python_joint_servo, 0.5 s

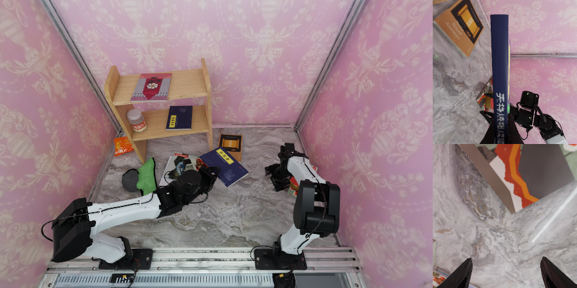R joints -7 94 63 -51 -11 62, 315 -317 68, 16 17 -97, -92 -35 -21, 72. L joints -59 84 52 15 -19 -90, 281 -57 232, 75 -60 -28, 15 -26 95, 11. Camera -123 -57 885, 64 0 -77, 0 -100 0
right.servo_j([-0.131, 1.644, 1.104, -0.888, -0.197, 1.079])
right.gripper.move(0.072)
left.servo_j([-1.028, 1.470, 0.914, 0.258, -0.338, -1.566])
left.gripper.move(0.011)

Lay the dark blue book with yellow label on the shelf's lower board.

right.servo_j([0.091, 1.989, 1.493, -0.519, 0.069, 0.712])
right.gripper.move(0.070)
left.servo_j([-0.798, 1.356, 0.989, 0.261, -0.747, -1.705])
left.gripper.move(0.000)
